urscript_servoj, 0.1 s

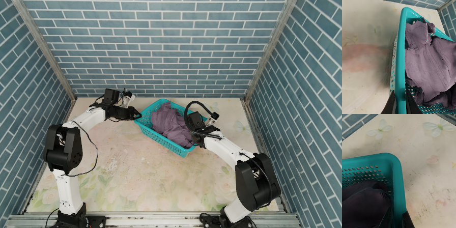R joints 24 90 62 -32 32 56, 377 -234 132, 61 -32 -73, -60 -78 -16, 15. L joints -12 118 92 -27 36 -11, 485 106 133, 36 -67 -64, -36 -74 57, 16. Camera -134 -60 880, 65 -1 -76, 0 -100 1
servoj([0.4147, 1.5706, 1.0834, -0.5510, 0.5642, 0.9801]) # right
rq_move(215) # right
servoj([-0.2038, 2.0600, 1.6091, -0.4770, 0.6259, -0.1852]) # left
rq_move(213) # left

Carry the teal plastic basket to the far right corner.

servoj([0.1453, 1.5671, 1.1300, -0.2992, 0.3112, 0.5598]) # right
rq_move(255) # right
servoj([-0.3350, 1.9916, 1.5882, -0.2561, 0.4011, -0.4068]) # left
rq_move(255) # left
